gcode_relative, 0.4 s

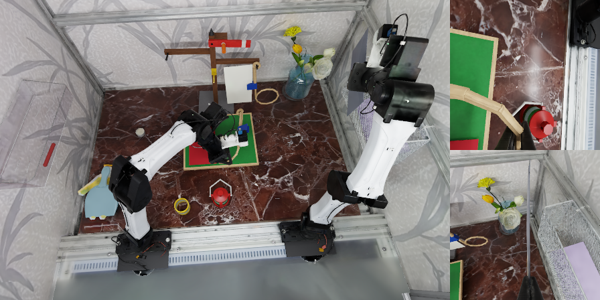R 326 -393 487, 79 -24 -56, -26 -96 5, 3. L 233 -28 175, -24 -51 -83, -94 -8 32, 8. Camera -135 4 987, 45 -2 -89, -7 -100 -1

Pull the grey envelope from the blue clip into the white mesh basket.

T1 G91 G1 X-5.1 Y-41.5 Z26.2 A-9.7 B-3.7 C1.5 S0.0
T2 G91 G1 X3.4 Y56.0 Z-13.4 A8.7 B-3.7 C1.4 S0.0
